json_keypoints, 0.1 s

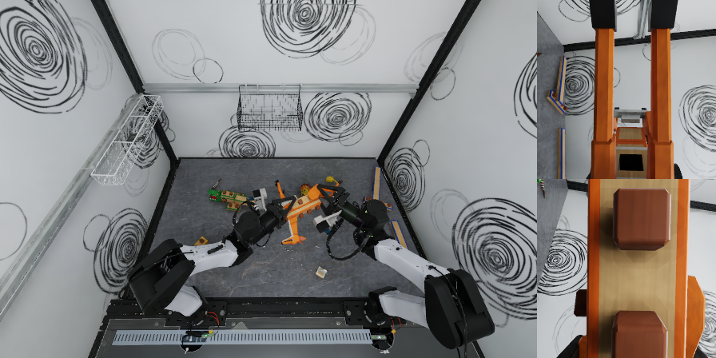R 325 -118 265, 63 77 7, -16 4 99, 62. L 292 -21 257, 64 -76 11, -14 2 99, 32. Camera -126 65 886, 64 -1 -77, 0 -100 1
{"right": {"points": [248.9, -210.0, 256.7, 331.5, -119.3, 224.8, 318.6, -116.0, 305.4]}, "left": {"points": [214.6, 70.2, 244.5, 288.0, -20.4, 282.9, 295.4, -21.3, 231.7]}}

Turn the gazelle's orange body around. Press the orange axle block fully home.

{"right": {"points": [246.2, -211.4, 233.4, 326.1, -121.5, 199.9, 320.0, -117.0, 268.5]}, "left": {"points": [207.7, 76.7, 270.4, 279.9, -13.4, 308.0, 286.6, -15.7, 270.7]}}
